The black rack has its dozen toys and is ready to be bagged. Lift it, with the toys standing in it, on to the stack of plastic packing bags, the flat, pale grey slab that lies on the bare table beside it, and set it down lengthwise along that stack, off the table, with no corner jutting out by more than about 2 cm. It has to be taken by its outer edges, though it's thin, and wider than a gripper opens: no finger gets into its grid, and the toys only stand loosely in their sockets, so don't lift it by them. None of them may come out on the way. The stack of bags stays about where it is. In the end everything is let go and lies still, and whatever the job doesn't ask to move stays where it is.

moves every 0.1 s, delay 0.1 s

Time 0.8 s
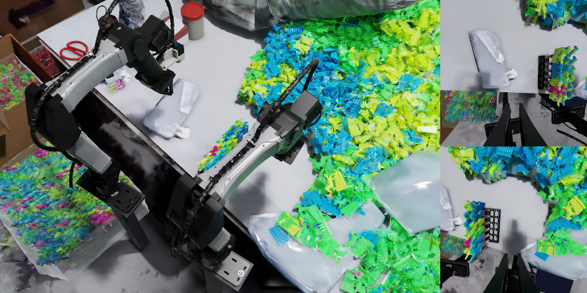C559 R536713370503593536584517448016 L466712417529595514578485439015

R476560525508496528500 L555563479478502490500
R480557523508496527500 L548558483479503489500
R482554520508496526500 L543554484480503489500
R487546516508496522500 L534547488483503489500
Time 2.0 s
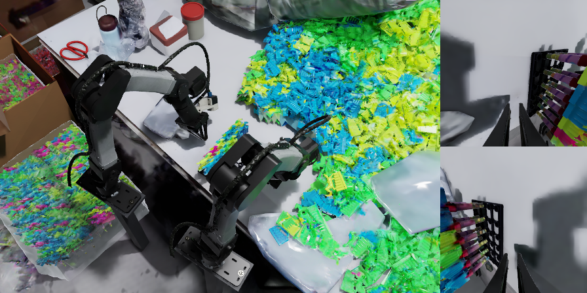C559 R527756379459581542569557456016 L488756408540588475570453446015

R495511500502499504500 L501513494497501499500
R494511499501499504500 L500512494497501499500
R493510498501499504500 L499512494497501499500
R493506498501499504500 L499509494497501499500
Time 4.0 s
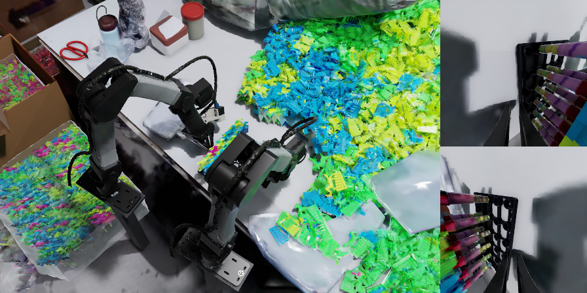C559 R518759381454578543569562461015 L494760399542586471566449445015

R488497510 L516498496501496499500
R486496510501502501500 L521494495501497497500
R486493509502501502500 L522490495501499495500
R483490510503499505500 L525485492501502492500
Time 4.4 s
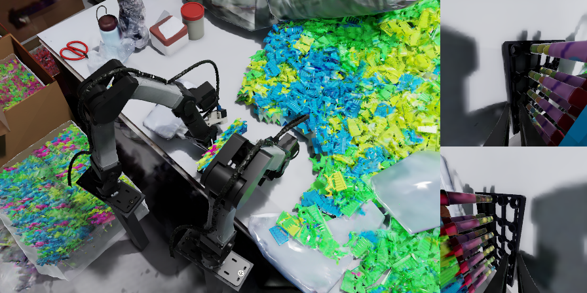C559 R515759383455579543568561459015 L496760398542586472569449448015

R480486511505497507500 L528479490500504489500
R478483512506496509500 L531473489499505486500
R479477513507496508500 L532467489500505485500
R480471515508495508500 L532460489500506484500
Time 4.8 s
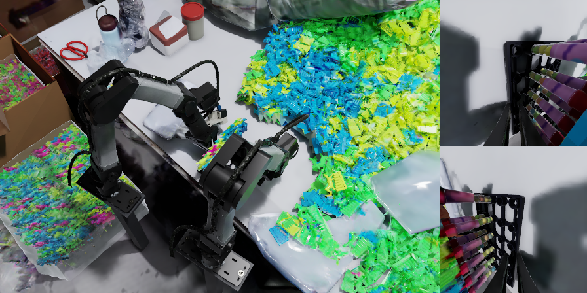C559 R515759383456579542568560458015 L496760398541587472570450448015

R479464515508495508500 L532453489500506484500
R479456515508496509500 L531446488499506483500
R480449515509496509500 L532439489500505482500
R481445515510496509500 L532435489500505482500
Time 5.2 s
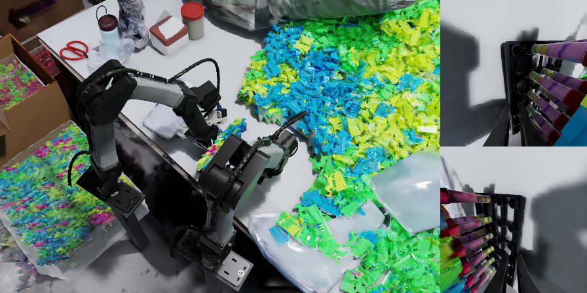C559 R515757383456580541568559457015 L495758397539588472571452448015

R480447515510496509500 L532436489499505482500
R479449514510496509500 L531439488499506482500
R479458512509496509500 L530447487498506482500
R479464512509496509500 L530453486498506482500
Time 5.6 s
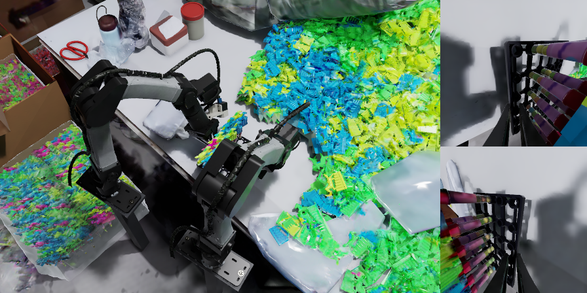C559 R515750383457580541569559458015 L496750398540588473571452448015

R479469513510496509500 L530458487499506482500
R480470514510497509500 L531459487499506482500
R480470515511497509500 L532459489499506481500
R481470515511497508500 L532459489499505481500
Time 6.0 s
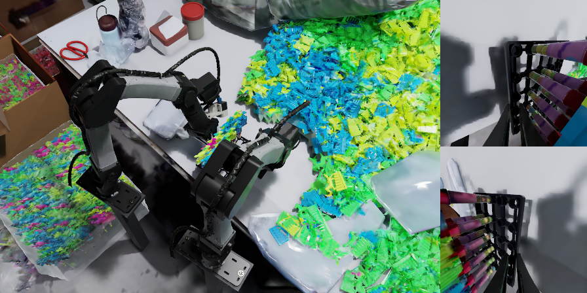C559 R515749383456580540568559457015 L495749397539588473571453448015

R481470515511496508500 L532459489499505481500
R481470516511496508500 L532459489499505481500
R479475517510496508500 L525465494499504483500
R478481518509496508500 L517471499499503485500
R473477528511496508500 L511468505499502483500
R469474537512495507500 L507464510499502481500
R462473546512495508500 L500462517500502481500
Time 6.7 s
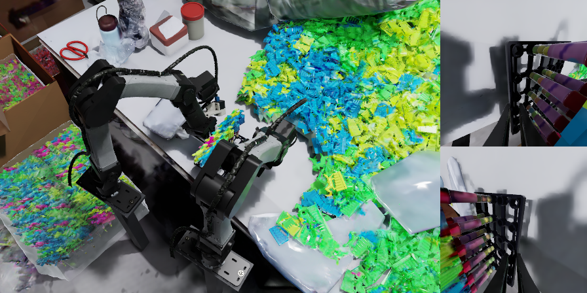C559 R512749385456580540569559459015 L493749399538588473573453450015

R458472551512495508500 L496461523500502481500
R452471558512494508500 L491466529500502482500
R448470562512494508500 L487471533499502483500
R445470567511494508500 L485471537499502483500
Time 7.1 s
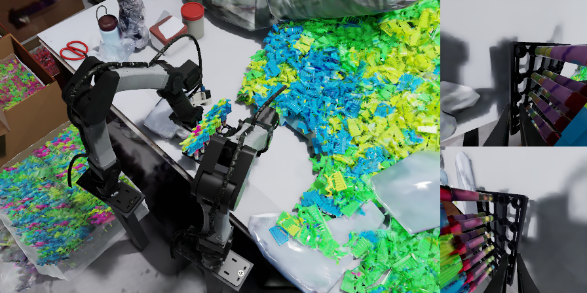C559 R502748395453579539571560464015 L482749409540588475576453454015

R443470570511495508500 L483472540499502484500
R440470570511495508500 L482474539499502484500
R438469570511495508500 L480474538499503485500
R438468567511494508500 L481475535498503486500
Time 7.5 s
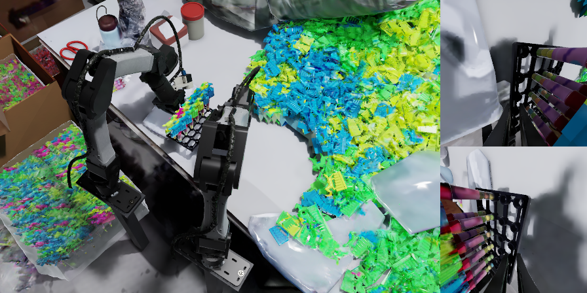C559 R488748412451579537572561467015 L468748426542588479578453458015

R439468566511494508500 L482476532498503487500
R442467560511494508500 L484477525497502488500
R444467555510494508500 L486477520496502489500
R449468547510494508500 L491480512494502489500
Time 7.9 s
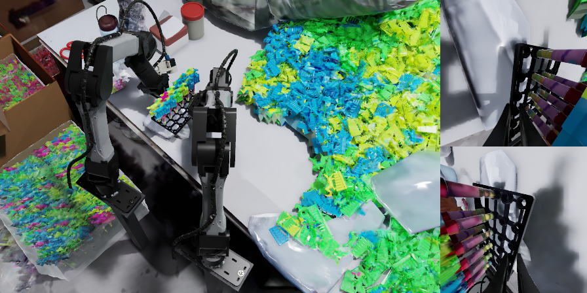C559 R475749427449579535573561469015 L455747442544588483578453459015

R452469542510495508500 L496484507494502490500
R459471535512495508500 L503491499494502490500
R463472532513495508500 L508497495494502490500
R469476526513495508500 L513499490494502491500
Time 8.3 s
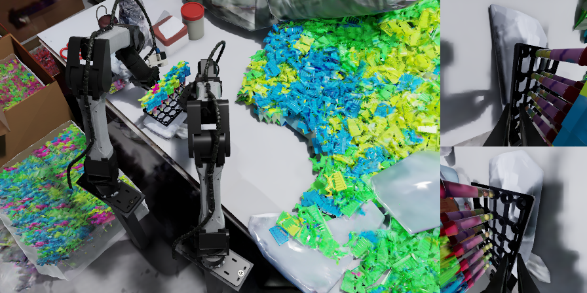C559 R468750435448579533573561469015 L448749449545588483577452459015

R472479523513495507500 L516499488494502491500
R474479522513495507500 L517498487495501491500
R475480521513495507500 L516498486494501492500
R475480520513495507500 L516497486494501492500
